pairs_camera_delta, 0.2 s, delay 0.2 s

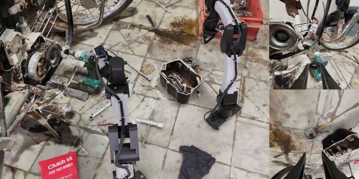R 379 -268 1619, -11 66 75, -14 73 -66, 38. L -175 -129 1288, -64 -55 54, 77 -53 36, 27. Camera 1261, 0 -65 -76

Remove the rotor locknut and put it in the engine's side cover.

R: position x=+0 y=+0 z=+0 grip=+1 | L: position x=+40 y=-8 z=+34 rotation rx=-18.6 ry=+5.3 rz=+25.8 grip=-2
